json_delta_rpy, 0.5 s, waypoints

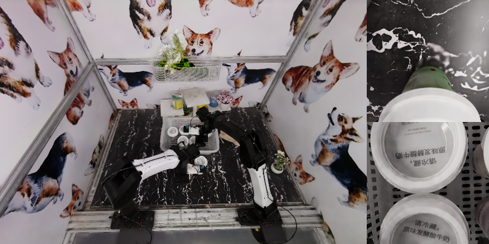R 401 -26 87, 4 37 -93, 99 -11 0, 84. L 187 60 70, 0 -7 -100, -100 -4 0, 72. Camera -114 58 882, 64 -1 -77, -2 -100 -1

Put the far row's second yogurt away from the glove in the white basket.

{"right": {"position": {"x": -14.5, "y": -29.5, "z": 46.8}, "rotation": {"roll": -4.9, "pitch": 1.3, "yaw": -14.8}, "grip": 0.98}, "left": {"position": {"x": 35.1, "y": 29.8, "z": 103.4}, "rotation": {"roll": -7.5, "pitch": 2.9, "yaw": -1.0}, "grip": 0.74}}
